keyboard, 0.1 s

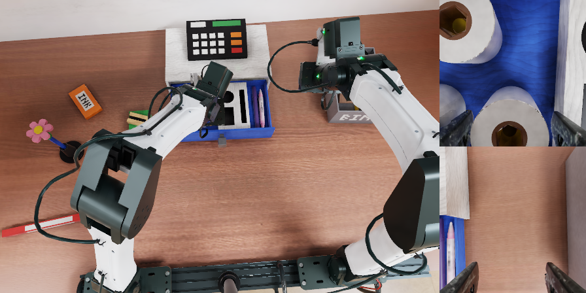R 230 637 397, -3 87 49, 100 4 -1, 49. L -43 737 346, -4 93 37, 100 1 7, 54. Camera 786, 0 95 32, 100 0 0

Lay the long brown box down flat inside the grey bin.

R> d22 r4 w15 i1 l1 z22 L> r11 i1
